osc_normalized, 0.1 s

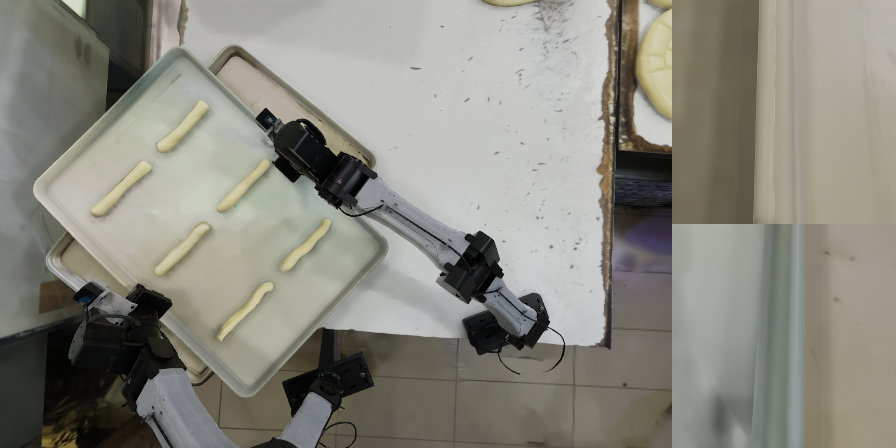R 566 131 103, 64 35 -68, 47 -88 -1, 12. L 367 528 108, 60 33 -72, 46 -89 -3, 13. Camera 327 93 802, 4 -2 -100, -34 -94 0

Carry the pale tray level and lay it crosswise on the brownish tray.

[-0.004, -0.002, -0.007, -0.001, 0.010, 0.001, 1.00, -0.001, -0.005, -0.004, -0.010, 0.007, 0.001, 1.00]
